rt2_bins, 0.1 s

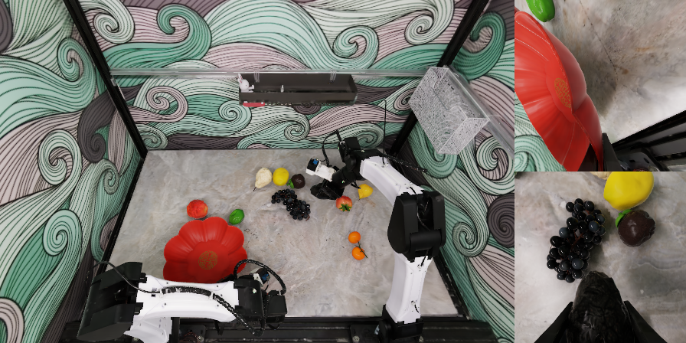R 444 -173 107, 19 41 -89, 89 -45 -2, 51. L 109 152 106, 51 31 -80, -67 -44 -60, 5. Camera -119 59 883, 64 0 -76, 0 -100 0

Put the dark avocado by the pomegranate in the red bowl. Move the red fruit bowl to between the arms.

0 124 131 131 128 128 128 225 126 122 126 128 128 115 255
